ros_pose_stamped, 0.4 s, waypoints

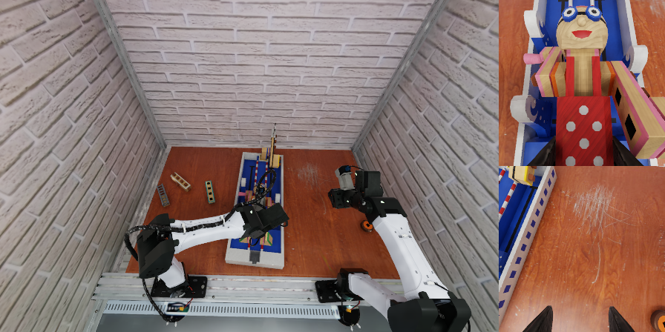R 296 -286 213, 63 11 -77, 17 -99 -1, 47. L 238 15 153, 64 -5 -76, -9 -100 -1, 46. Camera -118 50 890, 63 1 -78, 2 -100 1
right_pose: {position: {x: 0.2960, y: -0.2858, z: 0.2128}, orientation: {x: -0.937, y: -0.078, z: -0.339, w: 0.031}}
right_gripper: {position: 0.0474}
left_pose: {position: {x: 0.2378, y: 0.0149, z: 0.1527}, orientation: {x: 0.938, y: -0.043, z: 0.344, w: 0.013}}
left_gripper: {position: 0.0460}

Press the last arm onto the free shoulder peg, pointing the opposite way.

right_pose: {position: {x: 0.2959, y: -0.2858, z: 0.2131}, orientation: {x: -0.937, y: -0.079, z: -0.339, w: 0.031}}
right_gripper: {position: 0.0480}
left_pose: {position: {x: 0.2374, y: 0.0158, z: 0.1418}, orientation: {x: 0.940, y: -0.043, z: 0.339, w: 0.009}}
left_gripper: {position: 0.0001}
